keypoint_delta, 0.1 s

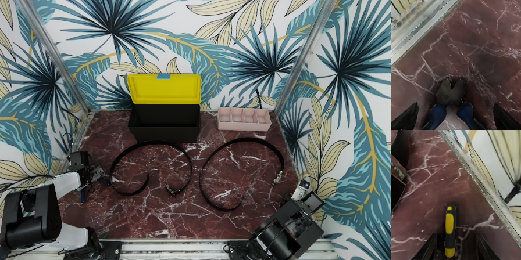R 444 880 300, 33 76 56, 87 -2 -49, 45. L -478 867 396, -35 85 39, 74 -1 68, 92. Camera 894, 2 79 62, 100 -2 0

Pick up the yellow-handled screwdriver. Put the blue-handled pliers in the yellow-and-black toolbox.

R497508500494503496488507502 L500509497508505496499502493
